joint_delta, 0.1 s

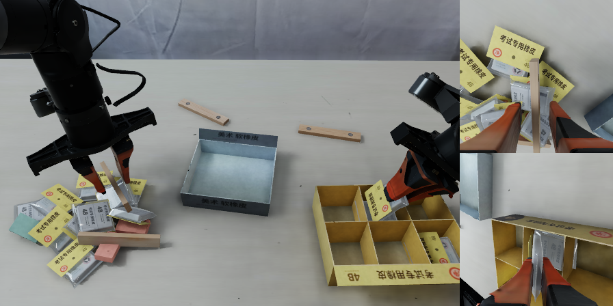R joints -8 110 -63 40 63 -34, 324 -219 73, -1 56 -83, 1 -83 -56, 8. L joints -9 117 -84 -10 65 -43, 362 165 55, -7 -11 -99, 54 -84 5, 29. Camera -11 -12 476, 71 2 -71, 2 -100 -1

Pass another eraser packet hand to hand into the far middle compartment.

R507503510503485492492 L502506510492491502499
